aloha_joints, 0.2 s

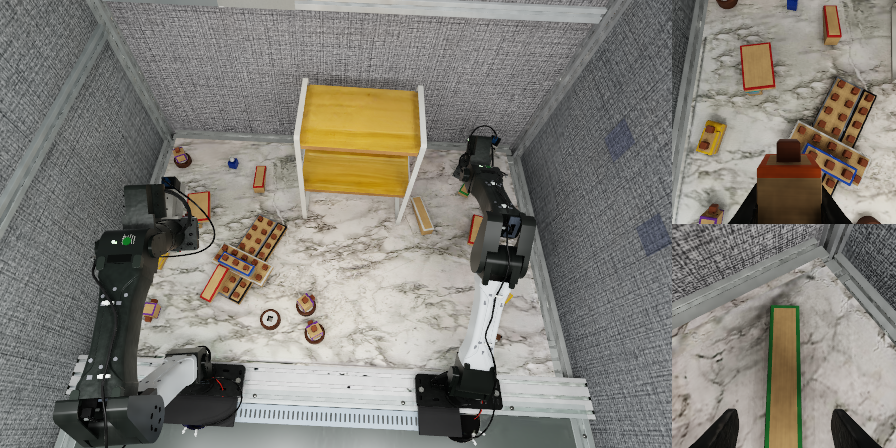R joints -5 138 111 -22 18 19, 608 -412 63, 58 -37 -72, -52 -85 2, 60. L joints 6 65 69 -60 1 1, 280 332 241, 57 4 -82, 8 -100 0, 31. Camera -91 0 981, 48 0 -88, 4 -100 2
[0.109, 1.128, 1.210, -1.054, 0.017, 0.023, 0.34, -0.089, 2.415, 1.943, -0.393, 0.315, 0.337, 0.65]

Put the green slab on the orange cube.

[0.109, 1.128, 1.210, -1.054, 0.017, 0.023, 0.00, -0.102, 2.479, 1.993, -0.362, 0.304, 0.340, 0.57]
